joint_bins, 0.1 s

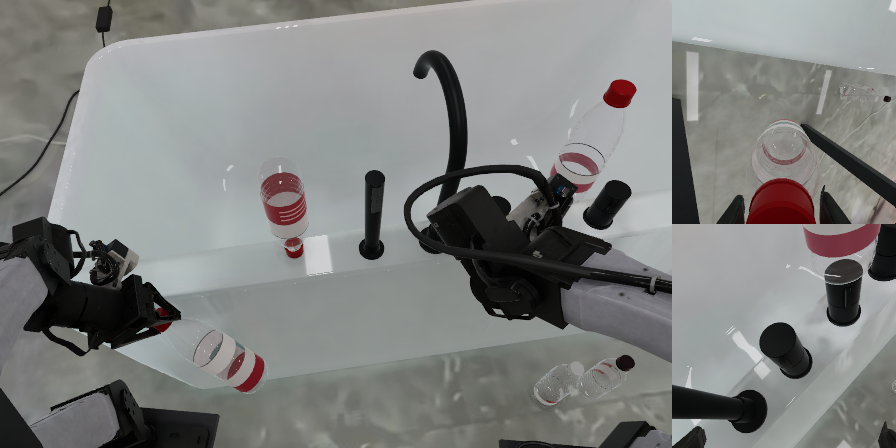R joints 44 77 49 -32 45 72, 298 -183 719, 75 -25 -62, -51 -82 -28, 91. L joints 28 64 32 -58 31 4, 166 301 631, 24 -45 -86, 35 -79 51, 39. Camera -84 -4 1285, 56 8 -83, 9 -100 -4

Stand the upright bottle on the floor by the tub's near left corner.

127 127 124 136 130 122 254 143 135 129 128 127 145 78
